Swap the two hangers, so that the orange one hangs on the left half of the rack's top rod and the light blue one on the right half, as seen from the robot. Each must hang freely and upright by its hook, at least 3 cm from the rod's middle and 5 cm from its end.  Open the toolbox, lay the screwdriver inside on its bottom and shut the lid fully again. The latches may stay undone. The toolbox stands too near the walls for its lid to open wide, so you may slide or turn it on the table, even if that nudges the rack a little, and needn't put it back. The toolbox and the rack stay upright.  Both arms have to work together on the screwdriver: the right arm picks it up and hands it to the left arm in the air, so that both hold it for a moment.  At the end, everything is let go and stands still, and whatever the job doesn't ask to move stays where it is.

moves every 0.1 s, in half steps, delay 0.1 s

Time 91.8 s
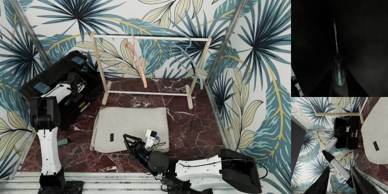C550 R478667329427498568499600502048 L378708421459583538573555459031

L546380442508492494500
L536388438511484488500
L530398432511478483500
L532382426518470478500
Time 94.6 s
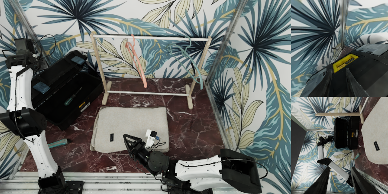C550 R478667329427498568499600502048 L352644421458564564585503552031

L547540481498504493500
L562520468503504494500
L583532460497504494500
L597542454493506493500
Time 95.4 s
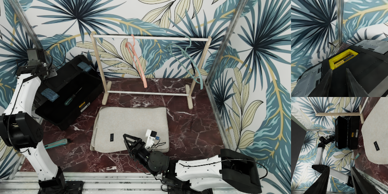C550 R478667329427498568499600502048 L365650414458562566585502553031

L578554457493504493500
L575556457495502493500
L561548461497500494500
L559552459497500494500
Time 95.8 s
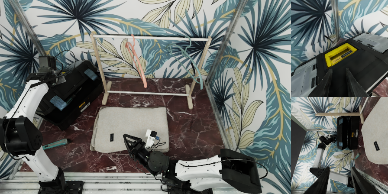C550 R478667329427498568499600502048 L377659409460565565586503551031

L555552464
L547546464
L541546467
L531540472
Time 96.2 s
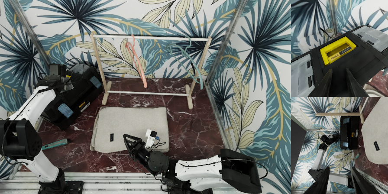C550 R478667329427498568499600502048 L384667405460566564586503551031

L527534473
L523528475
L518522478
L513516480
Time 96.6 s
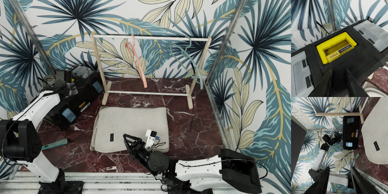C550 R478667329427498568499600502048 L388674404460566564586503551031

L512514481
L512520481
L513526480
L515530478
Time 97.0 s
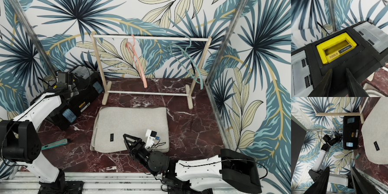C550 R478667329427498568499600502048 L388673404459563566585502552031

L516536477494502495500
L516534477494504495500
L516536477491504495500
L516536477490504493500
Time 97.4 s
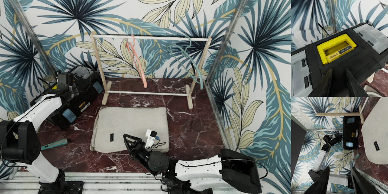C550 R478667329427498568499600502048 L388673404458561567585501553031

L516536477488504495500
L516536477488504495500
L516536477488504495500
L515534478487504493500
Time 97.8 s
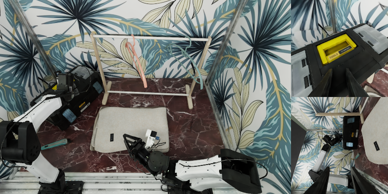C550 R478667329427498568499600502048 L388673404457560568585500553031

L513534477486504495500
L510534480486504495500
L511532483487504496500
L509532484487504496500
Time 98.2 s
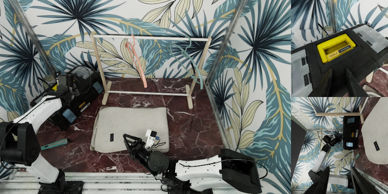C550 R478667329427498568499600502048 L388673403458560568585499553031

L508532486486504498500
L508532486486504498500
L508532486486504498500
L508488483486504498500
L509444481486504498500
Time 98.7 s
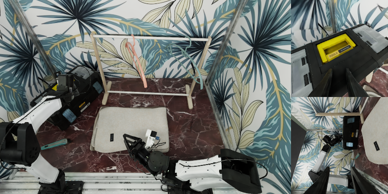C550 R478667329427498568499600502048 L388673403458560568585499553031

L516404471486504498500
L514368470
L514344467
L513338460507496501500
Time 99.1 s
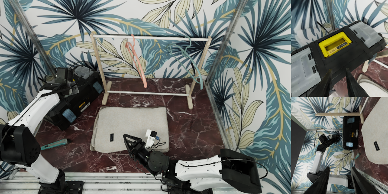C550 R478667329427498568499600502048 L393662399463568563587502549031

L501376466509494502500
L490416475510494504500
L480454484507492507500
L480462495510492507500
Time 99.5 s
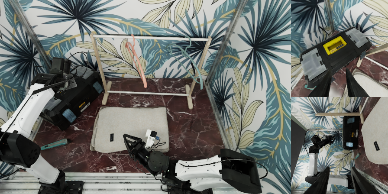C550 R478667329427498568499600502048 L396652394465570562588502548031

L482456502513492507500
L482454508516492506500
L485454508517494505500
L488458508516496504500
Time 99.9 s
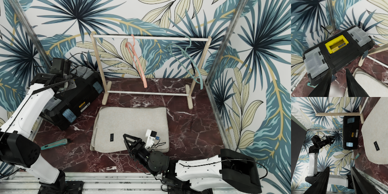C550 R478667329427498568499600502048 L395651394462569561586503550031

L493466507513498501500
L496474507510500501500
L500486506
hold
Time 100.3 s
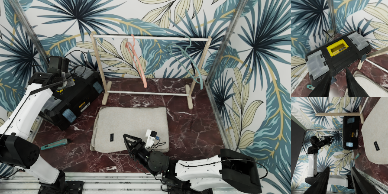C550 R478667329427498568499600502048 L394646395461565565586501551031

L501504501
L500506500
L501508499
L503508500
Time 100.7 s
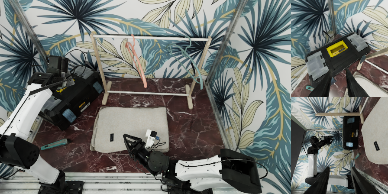C550 R478667329427498568499600502048 L394645395461564566586501551031

L501508499
L501508499
L501508499
L501508499
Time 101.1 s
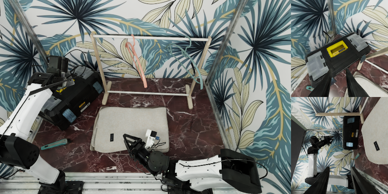C550 R478667329427498568499600502048 L394646395461564566586501551031

L501506499
L501504499
hold
hold
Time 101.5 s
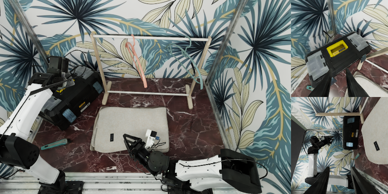C550 R478667329427498568499600502048 L394646395461565565586501551031

hold
hold
hold
hold
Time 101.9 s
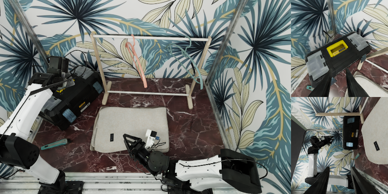C550 R478667329427498568499600502048 L394646395461565565586501551031

hold
hold
hold
hold
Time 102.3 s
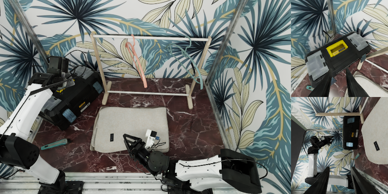C550 R478667329427498568499600502048 L394646395461565565586501551031

hold
hold
hold
hold
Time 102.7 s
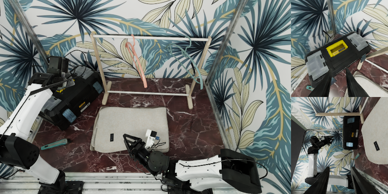C550 R478667329427498568499600502048 L394646395461565565586501551031

done
